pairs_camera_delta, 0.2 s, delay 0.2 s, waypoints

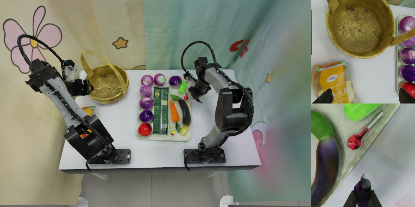R 217 -38 955, -1 41 91, 83 -50 24, 19. L -318 -60 780, 20 -2 98, 97 -11 -20, 84. Camera 902, 2 -49 -87

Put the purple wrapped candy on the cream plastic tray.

R: position x=-90 y=-48 z=+48 rotation rx=-0.4 ry=-5.7 rz=-2.3 grip=-7 | L: position x=+0 y=-1 z=+0 rotation rx=+0.1 ry=+0.1 rz=+0.0 grip=-1
